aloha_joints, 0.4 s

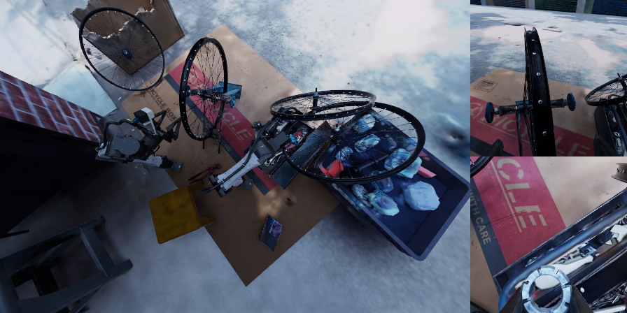R joints -41 75 87 -88 -31 -66, 233 -352 273, 50 25 -83, 48 -88 3, 38. L joints -84 79 112 -53 -65 -21, 183 3 512, 95 -29 -14, -29 -96 5, 75. Camera 2 -359 1003, 16 15 -98, 23 -97 -11
[-1.458, 1.380, 1.946, -0.917, -1.129, -0.362, 0.82, -0.717, 1.309, 1.520, -1.529, -0.540, -1.147, 0.41]

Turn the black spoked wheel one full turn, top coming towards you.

[-1.420, 1.512, 2.086, -1.041, -1.225, -0.442, 0.83, -0.860, 1.396, 1.591, -1.622, -0.446, -1.683, 0.30]
